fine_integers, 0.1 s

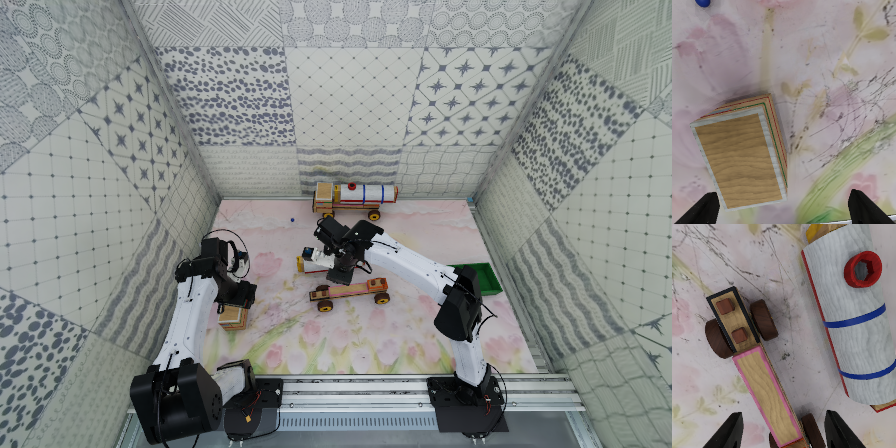R 291 48 161, 18 18 -97, 96 -24 14, 50. L 220 339 139, 18 -1 -98, -16 -99 -2, 80. Camera -112 59 894, 63 -1 -78, -1 -100 0
29139,4830,16068,-24236,-19142,-4035,4982,22006,33924,13931,-31175,2547,-2920,8006

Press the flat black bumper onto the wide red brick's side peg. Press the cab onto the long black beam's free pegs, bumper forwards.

31906,6360,15310,-23018,-18571,-3866,4898,21752,36716,12524,-31337,492,-2800,8112
